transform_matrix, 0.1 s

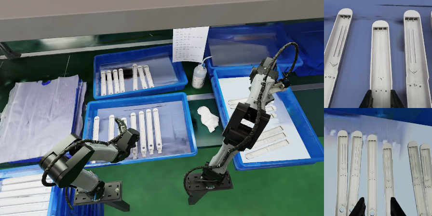R 288 -540 211, 4 -49 -87, -99 -11 1, 34. L 264 132 25, 71 9 -70, 11 -99 -2, 25. Camera -170 -40 939, 54 -4 -84, -10 -100 -2
right matrix: 0.105 -0.993 0.045 0.288 -0.867 -0.113 -0.486 -0.540 0.487 0.012 -0.873 0.211; gripper: 0.034
left matrix: 0.695 0.107 0.711 0.264 0.058 -0.994 0.093 0.132 0.716 -0.023 -0.698 0.025; gripper: 0.025

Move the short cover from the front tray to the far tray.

right matrix: 0.105 -0.993 0.044 0.288 -0.867 -0.113 -0.485 -0.540 0.487 0.013 -0.873 0.211; gripper: 0.035
left matrix: 0.691 0.106 0.715 0.263 0.059 -0.994 0.091 0.132 0.720 -0.020 -0.693 0.064; gripper: 0.014
